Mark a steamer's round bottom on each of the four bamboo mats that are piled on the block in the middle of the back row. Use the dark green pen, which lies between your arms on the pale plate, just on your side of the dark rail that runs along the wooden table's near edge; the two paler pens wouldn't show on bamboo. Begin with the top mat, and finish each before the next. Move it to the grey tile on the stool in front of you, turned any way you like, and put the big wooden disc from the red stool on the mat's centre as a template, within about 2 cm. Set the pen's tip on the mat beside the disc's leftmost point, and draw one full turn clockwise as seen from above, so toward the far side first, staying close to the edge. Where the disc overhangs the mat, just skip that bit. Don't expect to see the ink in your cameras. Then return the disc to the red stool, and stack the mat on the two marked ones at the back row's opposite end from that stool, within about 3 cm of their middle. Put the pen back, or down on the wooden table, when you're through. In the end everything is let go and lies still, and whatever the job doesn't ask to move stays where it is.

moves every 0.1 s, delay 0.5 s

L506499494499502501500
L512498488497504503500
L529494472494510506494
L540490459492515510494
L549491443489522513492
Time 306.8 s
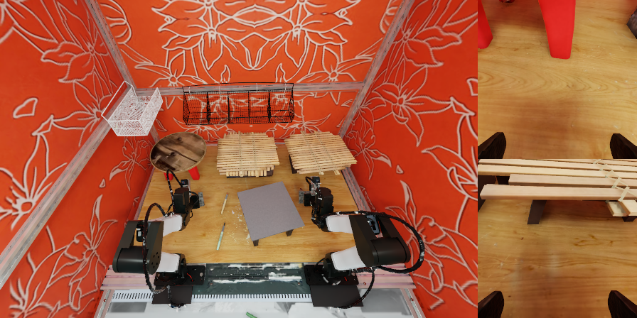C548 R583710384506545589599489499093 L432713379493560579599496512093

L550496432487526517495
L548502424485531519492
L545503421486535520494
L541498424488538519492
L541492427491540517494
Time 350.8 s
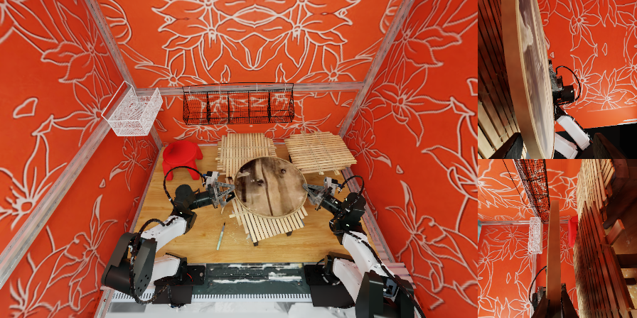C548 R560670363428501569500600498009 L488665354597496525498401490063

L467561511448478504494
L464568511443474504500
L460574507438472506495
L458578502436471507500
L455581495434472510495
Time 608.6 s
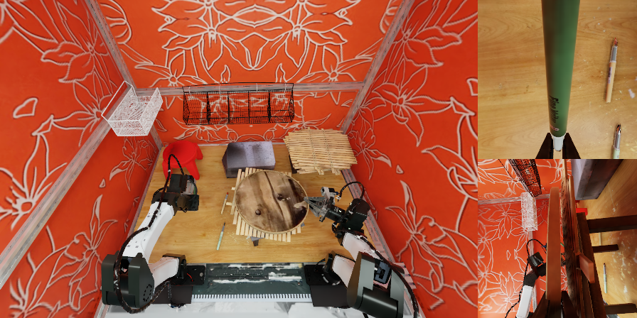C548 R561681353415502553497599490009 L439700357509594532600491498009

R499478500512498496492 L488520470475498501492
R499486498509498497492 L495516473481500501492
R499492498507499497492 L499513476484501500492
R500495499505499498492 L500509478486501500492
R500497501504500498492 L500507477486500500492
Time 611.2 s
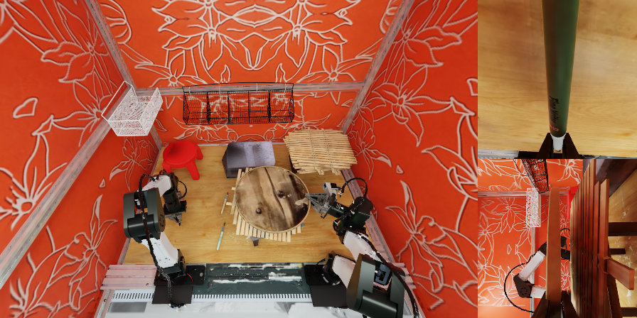C548 R561674354415500553500600500009 L423719345505596471598500519009

R501501500495505502492 L500507505
R501500502496503501492 L500504505
L500503504502500500492
R500496500 L500502504501500500532
R499495499503500499492 L500502504502500500532
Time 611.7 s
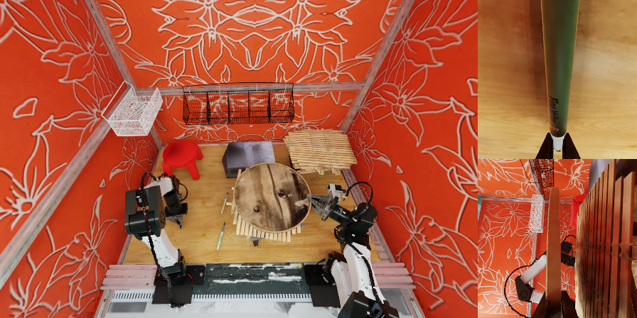C548 R560668349420499560501600503009 L423724344505595470598500519009

R498494498504499499492 L500502504502500500522
R498494499504499499492 L500501505
R498495499503499499492 L500501504
R499495499503500499492 L500501503
R500496500 L500496502
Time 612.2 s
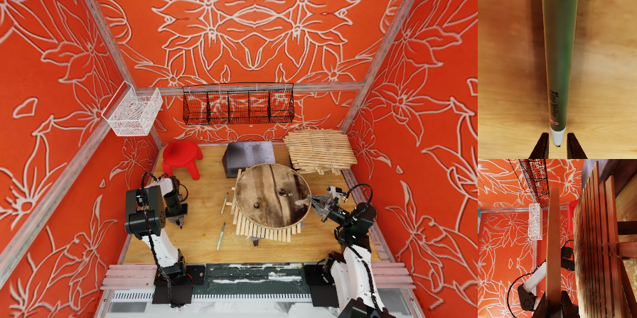C548 R561670350423501563499600497009 L423724345505595470598500519040

R500497500 L500491501
L500478501
L501465501
L506454502506495499500
L513449500510490497500
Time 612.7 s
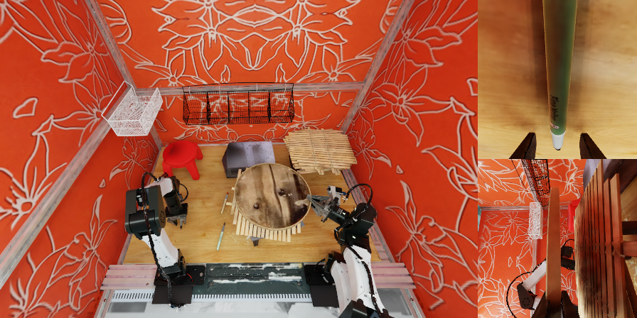C548 R561669350422500563500600500009 L423725345505596471598500519040

L527453496518482492500
L538458496523475487500
L549464496528471480505
L555468501532470474505
L558467507534473467505
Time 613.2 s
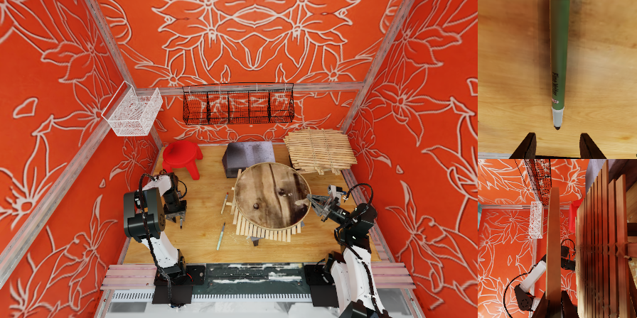C548 R561668350422500563501600501009 L423715346506597476598499522040

L559463513536476462500
L560457516535483457500
L561451516535489454500
L561445513532499452500
L560439509531506451500
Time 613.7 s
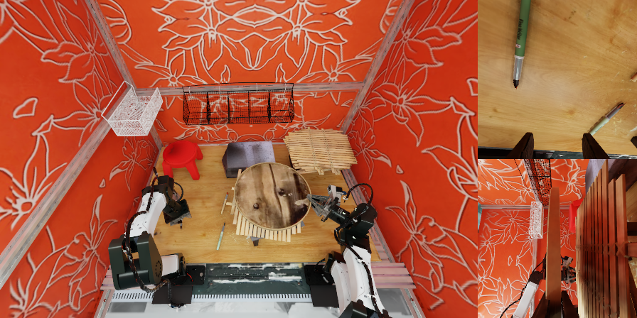C548 R561668350422500563501600501009 L439702341526595516583469546045

L556433504529513453506
L553432498527519457506
L546431493525522463505
L540431488524523468500
L532437487522521474500
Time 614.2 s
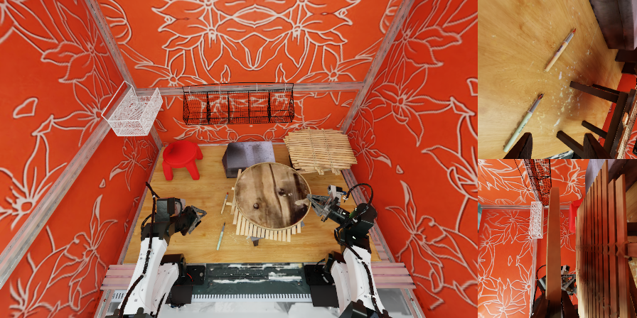C548 R561668350422500563501600501009 L459692341561559554547419535046

L527443487520518480500
L524454492517513486500
L522462495515509490500
L518470498514505493500
L512474502513501494500
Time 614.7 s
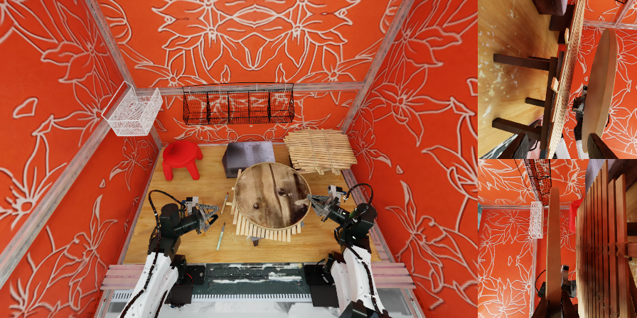C548 R561668350422500563501600501009 L476680339588517545512402515054

L506477503512499495500
L502478503511499496500
L500480501511499496500
L500481500510500497500
L501481500510500497500
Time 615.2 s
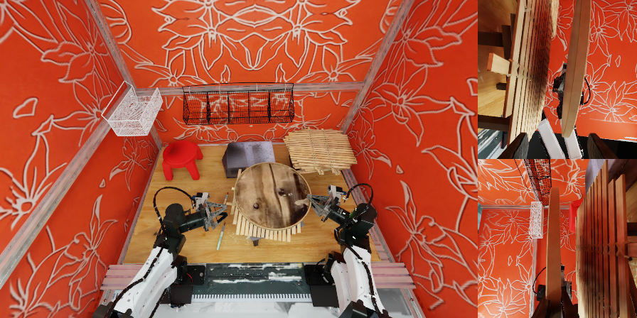C548 R561668350422500563501600501009 L484673337594506534504400509054

L501482500510500497500
L500482500510500497500
L501485499508500497500
L501489499506500498500
L500493499503500499500
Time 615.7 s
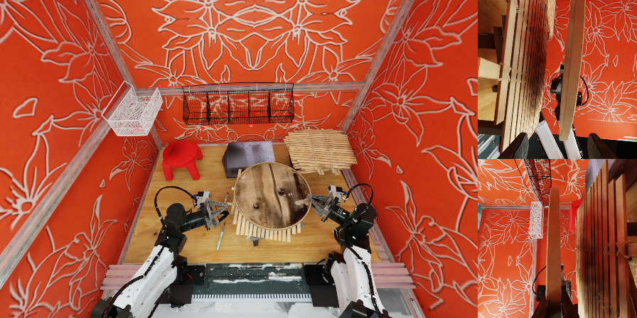C548 R561668350422500563501600501009 L484672338594505535503400507054

L500497500
hold
hold
hold
L501490504503499499500
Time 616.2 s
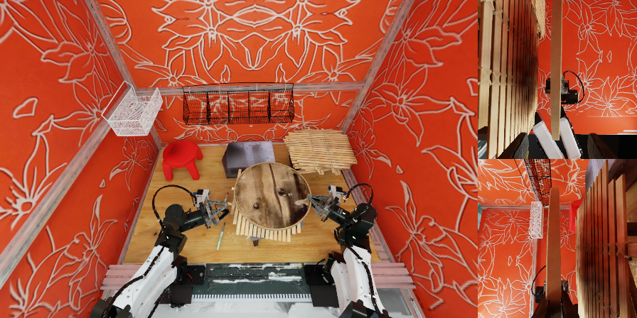C548 R561668350422500563501600501009 L485668338594500534500400499054

L503480507506498498500
L508479510506497497500
L512480511506497497500
L517486512504497497500
L520490513503497498500
L520491512503498498500
L518491510503498498500
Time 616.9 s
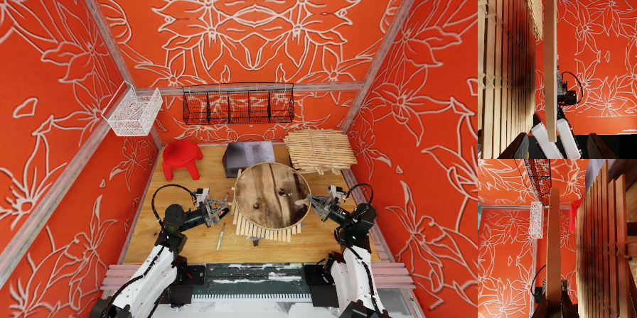C548 R561668350422500563501600501009 L486666339593498535499400497054

L512495507502499499500
L509497504501500499500
L504499502501500500460
L502503500500500500460
R500500500500499500507 L500500499501500500466
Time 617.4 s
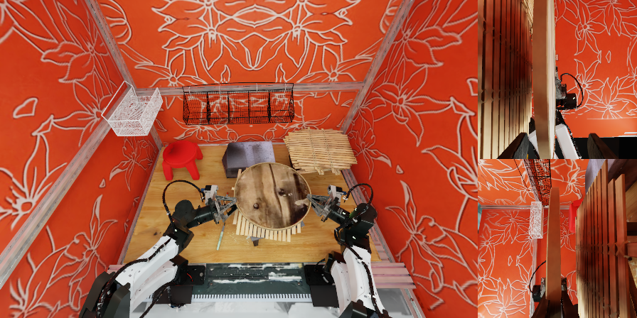C548 R561668350422500563501600501009 L494668342594500535500400500054

L500499499501500499486
R500500500501500499514 L500498499501500499492
R500501500501500499511 L500498499501500499492
R500502500500500500525 L500497499502500499492
R500505500499500500518 L500495499503500499492
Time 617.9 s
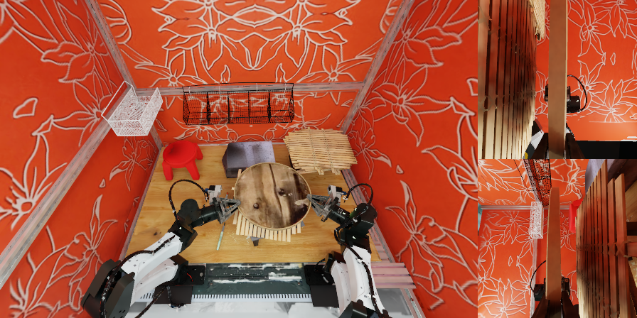C548 R561668350422500563500600499009 L496669343594501535501400501009

R501511498496500501526 L500493499504500498492
R501517496493499502517 L500490499505500498492
R509519493492503503517 L500489499505501498492
R516521490492507504509 L500488499506501497492
R527518492495514503505 L500488499506501497492
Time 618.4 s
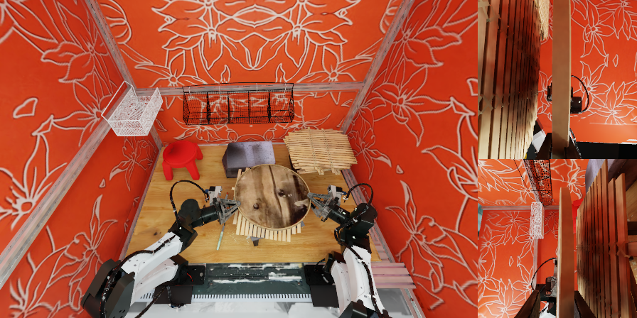C548 R561668350422500563500600500038 L496671343594504535502400505009

R532518494496516502500 L500488499505501497492
R531516505494513504500 L500489500505501498492
R527514514493509505500 L500491500504501498492
R516522525492501506500 L500493499503501499492
R512526533493498505500 L501495499
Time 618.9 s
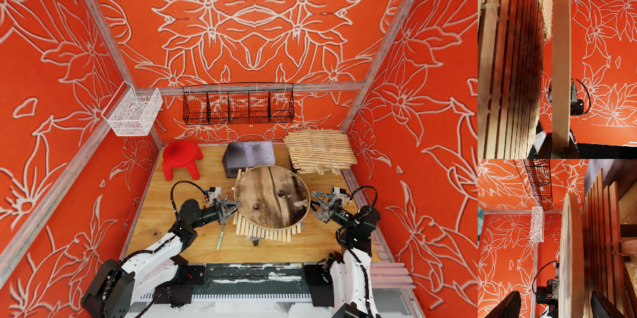C548 R566668348428499569501600502063 L496672343593504535502400505009

R504527539497496502500 L500497500
R500525540501496498500 L500498501
R496518538508496495495 L500498501
R494513537512497493495 L500498501
R491506531516497492495 L500498501
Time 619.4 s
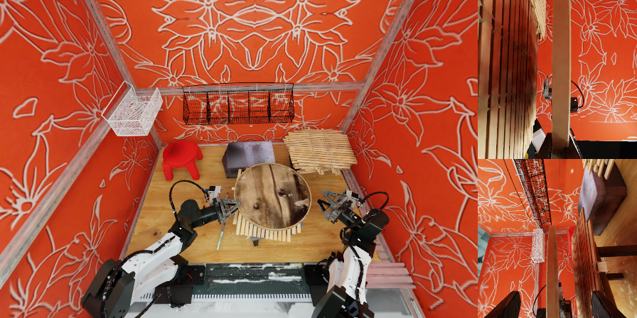C548 R576673355436502576495600493063 L496670342594501534501400500009

R488503525516496493500 L500498501
R487498515514495494500 L500498501
R485497508510494496500 L500498501
R487496501506495498500 L500498501
R489500498503495499500 L500498501
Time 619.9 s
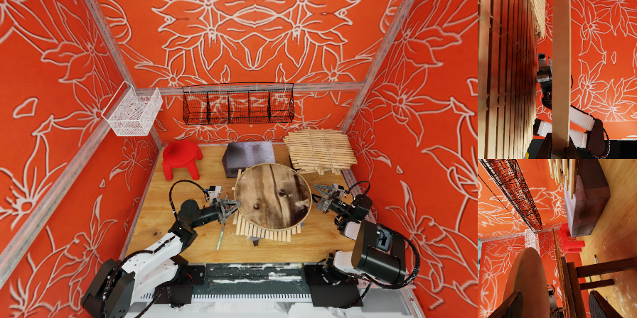C548 R573687371428504570494599488058 L496670342594501534501400500009

R493504497 L500498501
R496506497
R497507497497499501500
R498507496497499501500
R498507496497499501500
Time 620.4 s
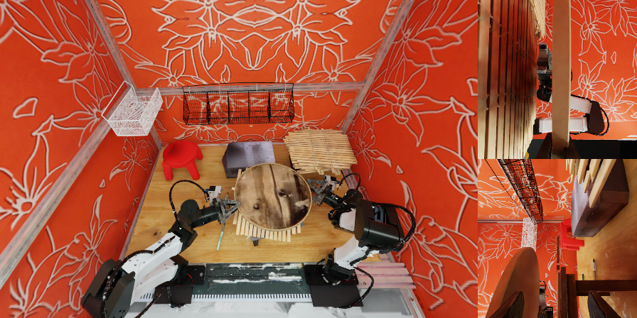C548 R568685375423499564500600502057 L496670342594501534501400500009

R498508496496499501500
R498507497497499501500
R498507497497500501500
R498506497497500501500
R499504497
R500503498
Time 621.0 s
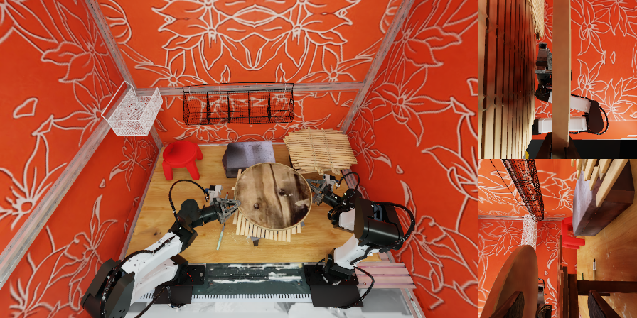C548 R567685375422499563501600503057 L496669342594500534501400500009

hold
hold
hold
hold
hold
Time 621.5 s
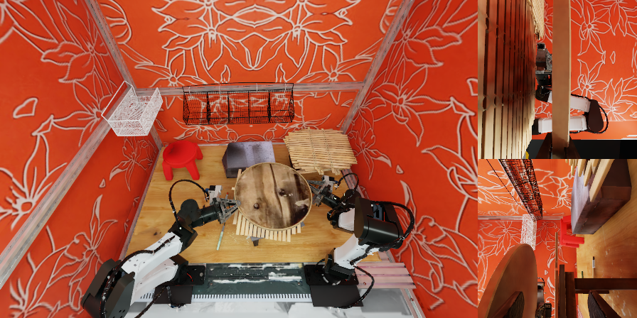C548 R567686375422499563500600501057 L496669342594500534501400500009

R497501500499498500500 L494502504499498500492
R494501500499496500500 L488503509499495500492
R487501499499492500500 L474505520499490500492
R482500499500489500500 L463509527499487500492
R480499501500488500500 L452514533498483500492
R480498502501488500500 L447517534498482500492
R485496502502491499500 L445519532498483500492
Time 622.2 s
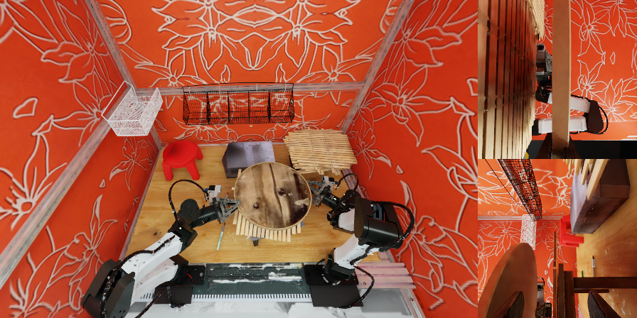C548 R566687374422500562499600500057 L495669344593500537500400500009

R489496502502493499500 L446521530497484500492
R495495503502497499460 L447520529498485500492
R498495503503498499460 L447518529498486500492
R500491503503499499463 L446514530500487500492
R500485504503499499483 L445508532501488500492
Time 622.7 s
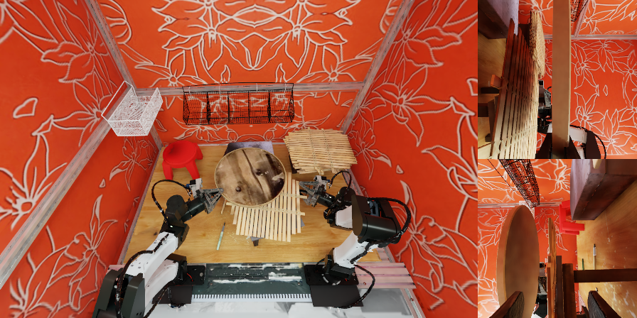C548 R559688373414500551499600498057 L473669360578499562500400498009

R500477503502499499495 L444501535504489501492
R500470503501500500495 L443497536506490502492
R500466503503500500495 L442499536506491502492
R500471503 L441502536504492502492
R500483504 L442505534503493502492
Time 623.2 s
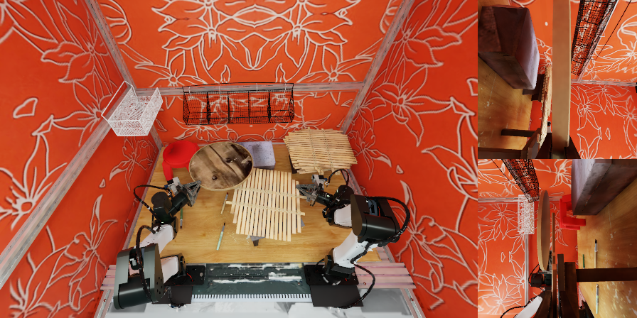C548 R558686373413500549500600499006 L447677375558504581499400506009

R500490504 L444507533502493501492
R500491504 L452510528501495501492
R500489504 L460512524500496500492
R500489504 L472516516501499500492
R500488504 L481518512501500501492
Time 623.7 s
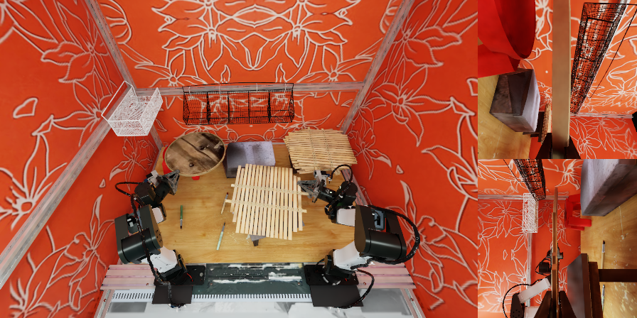C548 R558678373413500549500600501006 L418677392541501591499400502009

R500489504 L495529503499502500492
R500492502 L505537497497503498492
R500497501 L509536495497503498492
L509533495497503498492
L508526495498502498492
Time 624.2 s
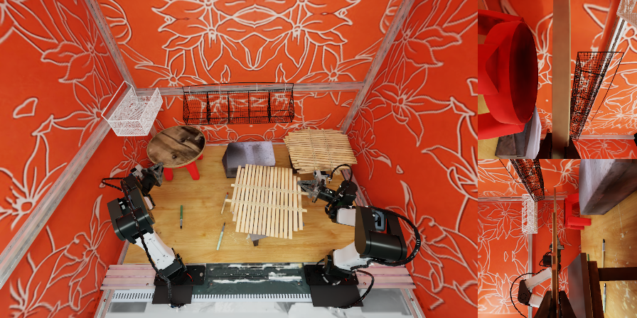C548 R558678373413500549500600499006 L399679403532499595501400499009

L508519496498502498492
L508514495498502499492
L508511495498502498492
L508512495498502498540
L508512495498502498540
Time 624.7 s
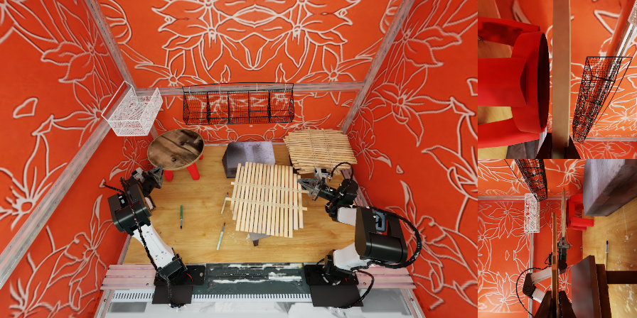C548 R558676374413499549499600501006 L397687404532500595501400500009

L508515495496502497540
L507521496493502495521
L507524496491502494514
L506524496491502494500
L505524496491501494500
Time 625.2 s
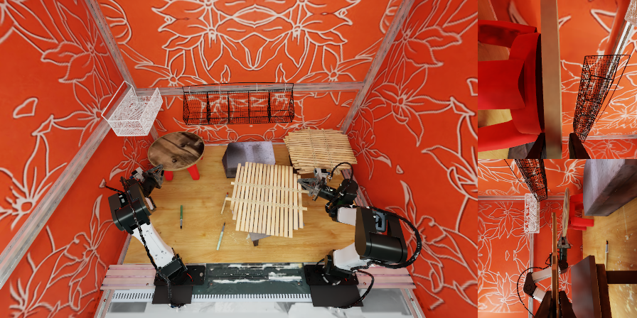C548 R558676374413499549499600501006 L397684404532496595505400494048

L504523496492501494500
L503519498493501495500
L501513500495500496500
L500509500497500497500
L500507500
